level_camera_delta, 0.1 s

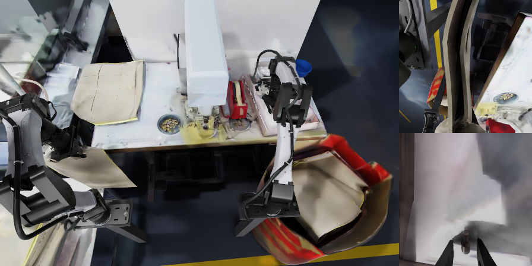R 344 858 648, 11 98 -18, 83 1 56, 24. L -391 686 335, 27 96 0, -21 6 98, 8. Camera 878, 0 85 52, 100 0 0

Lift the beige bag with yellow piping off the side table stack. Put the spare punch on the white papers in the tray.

R499470502507502505499 L572512503494490467492
